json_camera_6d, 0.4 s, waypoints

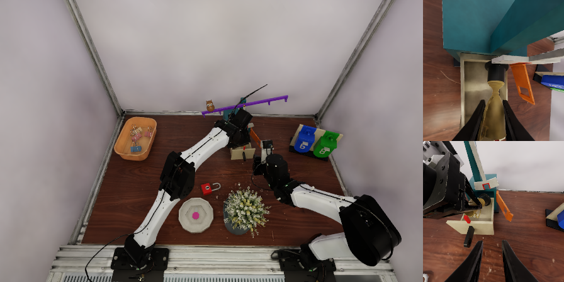R 204 66 922, -14 -44 89, 99 -8 11, 29. L 136 2 989, 32 16 93, 92 -28 -27, 28. Camera 894, 2 -62 -79
{"right": {"position": [0.204, 0.066, 0.922], "rotation": [-0.021, -0.897, -0.442, 0.990, -0.080, 0.115], "gripper": 0.029}, "left": {"position": [0.136, 0.002, 0.989], "rotation": [-0.223, -0.946, 0.235, 0.921, -0.283, -0.266], "gripper": 0.028}}

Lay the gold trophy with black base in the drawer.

{"right": {"position": [0.204, 0.066, 0.922], "rotation": [-0.022, -0.897, -0.442, 0.990, -0.080, 0.114], "gripper": 0.030}, "left": {"position": [0.135, 0.003, 0.989], "rotation": [-0.222, -0.944, 0.243, 0.923, -0.284, -0.260], "gripper": 0.046}}
